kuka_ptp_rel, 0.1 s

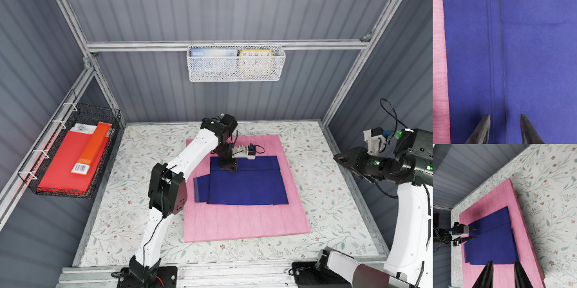R joints -26 66 87 -76 -35 11, 259 -323 336, 68 32 -66, -19 -80 -58, 23. L joints -34 130 126 -75 21 56, 368 -16 142, -4 -41 -91, -100 4 3, 34. Camera -111 73 882, 63 -2 -78, -3 -100 0

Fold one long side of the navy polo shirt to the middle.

R: GRIP(22.8)
L: PTP_REL {A1 -0.13, A2 -0.12, A3 -0.62, A4 0.75, A5 -0.12, A6 -0.12}
L: GRIP(33.7)
